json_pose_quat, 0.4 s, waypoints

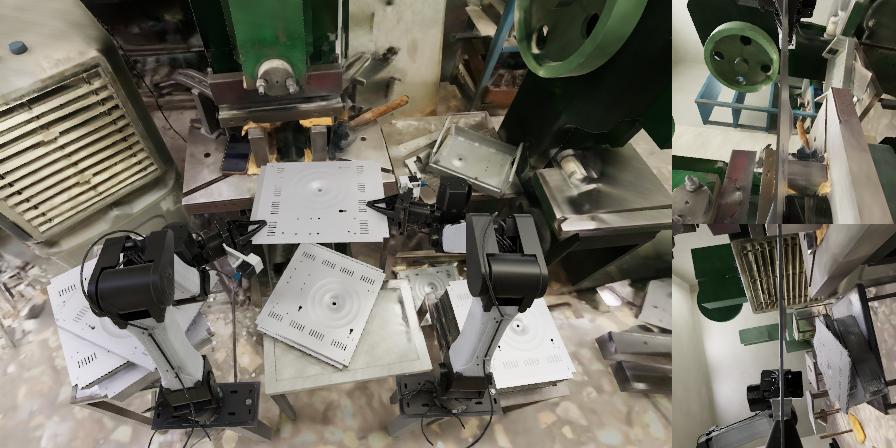R 397 -114 152, 35 93 -11, -17 -6 -98, 2. L 351 141 151, 48 -88 -1, -13 -7 -99, 3. Camera -123 0 880, 54 -3 -84, -4 -100 1
{"right": {"position": [0.397, -0.114, 0.152], "rotation": [0.661, -0.723, 0.185, -0.075], "gripper": 0.002}, "left": {"position": [0.351, 0.141, 0.151], "rotation": [0.123, -0.227, 0.672, -0.694], "gripper": 0.003}}

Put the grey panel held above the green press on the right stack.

{"right": {"position": [0.395, -0.114, 0.153], "rotation": [0.659, -0.723, 0.195, -0.069], "gripper": 0.000}, "left": {"position": [0.352, 0.142, 0.153], "rotation": [0.136, -0.220, 0.673, -0.693], "gripper": 0.000}}
